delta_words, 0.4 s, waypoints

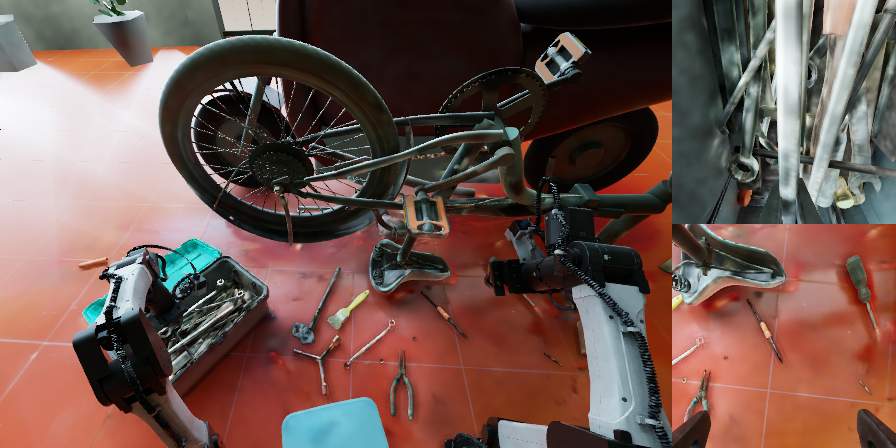R 374 569 370, -2 88 47, 100 -1 5, 94. L -452 781 383, 1 100 0, 79 -1 -61, 8. Camera 887, -1 72 69, 100 2 0

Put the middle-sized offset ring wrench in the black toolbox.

R right 0 L left 10 down 39 away 5 tipnear 1 close 8
